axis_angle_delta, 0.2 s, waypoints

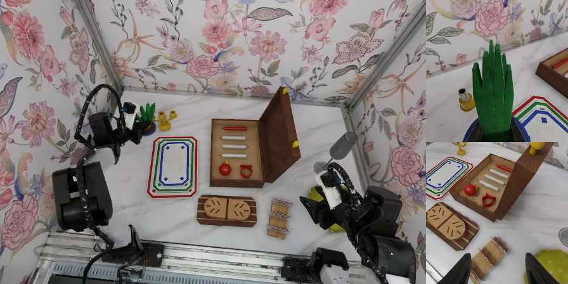R 170 -231 241, 67 46 -58, 57 -82 1, 56. L 437 337 172, 83 -47 -31, -49 -87 1, 23. Camera -101 41 899, 54 4 -84, 9 -100 2

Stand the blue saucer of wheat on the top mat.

right position: 0.0 0.0 0.0; gripper: 5.6
left position: -1.6 -4.3 -0.2; rotation: 0.00 -0.39 -0.92 11.1; gripper: 1.2
